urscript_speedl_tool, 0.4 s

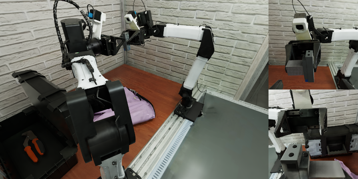R -49 187 656, -64 6 -76, -76 10 65, 60. L -80 158 579, 64 -4 77, 77 -5 -64, 79. Camera 606, 0 58 82, 100 0 0

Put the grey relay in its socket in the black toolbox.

speedl(in_tool([-0.010, 0.011, 0.002, -0.02, -0.02, 0.07]), a=5) # right
rq_move(201) # right
speedl(in_tool([0.014, -0.001, -0.008, 0.07, -0.01, 0.01]), a=5) # left
rq_move(31) # left
